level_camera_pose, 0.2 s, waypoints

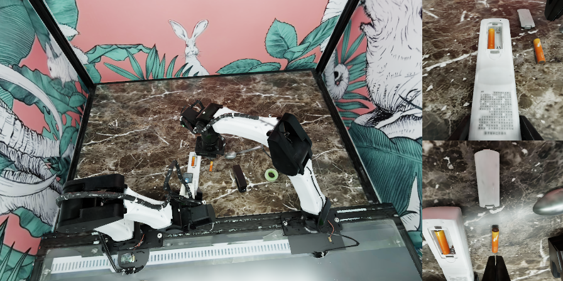R -15 792 414, 0 100 -1, 99 0 -11, 0. L -90 840 299, 6 59 80, 100 1 -8, 48. Camera 853, -1 85 52, 100 2 0
R496698353500600499599500489000 L478710325506559580600501492048

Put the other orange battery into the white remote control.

R496699353500600500599500489030 L478710325506559580600501492005
